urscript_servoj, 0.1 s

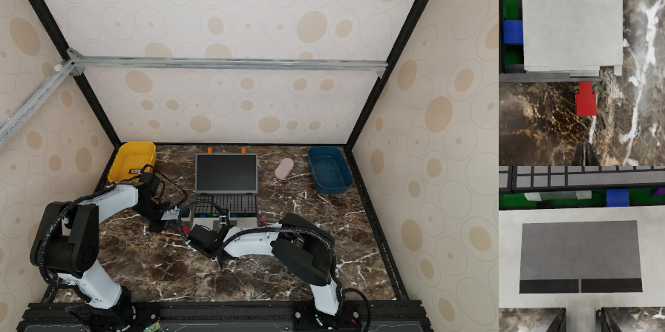R joints 66 112 66 -30 31 62, 237 15 32, 55 0 -83, -1 -100 0, 27. L joints -7 98 57 -47 25 84, 280 201 48, -1 -42 -91, -100 1 1, 3. Camera -129 -50 875, 65 -2 -76, -1 -100 2
servoj([1.1544, 1.9501, 1.1579, -0.5224, 0.5375, 1.0901]) # right
rq_move(180) # right
servoj([-0.1205, 1.7105, 0.9942, -0.8153, 0.4278, 1.4582]) # left
rq_move(246) # left

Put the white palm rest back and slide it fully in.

servoj([1.1204, 1.9774, 1.1841, -0.4871, 0.5464, 1.0278]) # right
rq_move(181) # right
rq_move(247) # left
